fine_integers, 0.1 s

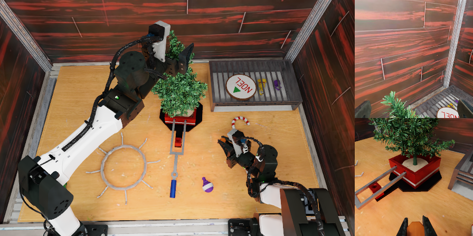R 301 -203 109, 75 61 -26, 63 -77 -1, 16. L 474 -45 433, 83 -55 7, -56 -83 2, 90. Camera -20 -46 924, 46 0 -89, -2 -100 -2
30078,-20348,10880,-20859,-7364,-15886,1644,47397,-4475,43303,18128,-5338,19309,8996

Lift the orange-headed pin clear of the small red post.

30100,-20333,10902,-20871,-7358,-15877,0,47721,-4613,40639,18888,-5718,18815,9018
